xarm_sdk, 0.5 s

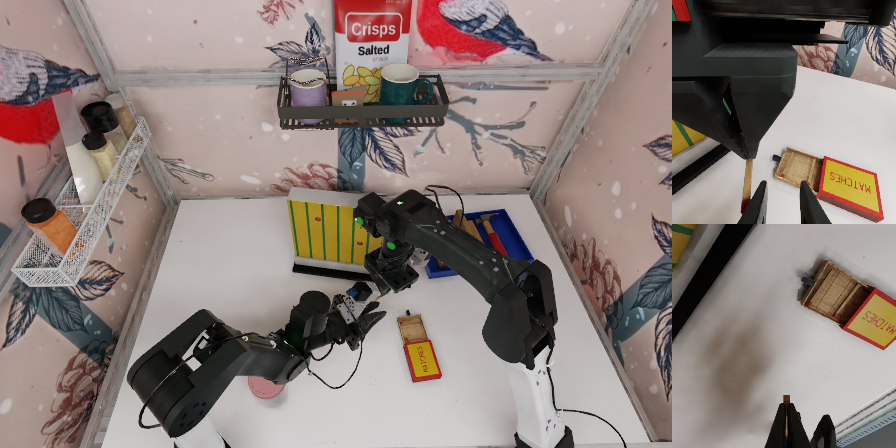R 320 -45 145, -6 6 -100, -83 -56 2, 3. L 280 -26 130, 44 -86 -25, -88 -47 4, 24. Camera -121 64 888, 65 0 -76, -2 -100 -1
right.set_servo_cartesian([319.9, -44.6, 145.4, 179.1, 5.0, -55.7])
right.set_gripper_position(27)
left.set_servo_cartesian([280.0, -26.5, 130.3, 171.6, -75.1, -54.1])
left.set_gripper_position(214)

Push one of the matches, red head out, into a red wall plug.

right.set_servo_cartesian([322.7, -46.8, 147.4, 179.7, 4.9, -55.8])
right.set_gripper_position(0)
left.set_servo_cartesian([291.3, -12.3, 109.8, 174.9, -70.1, -50.9])
left.set_gripper_position(210)
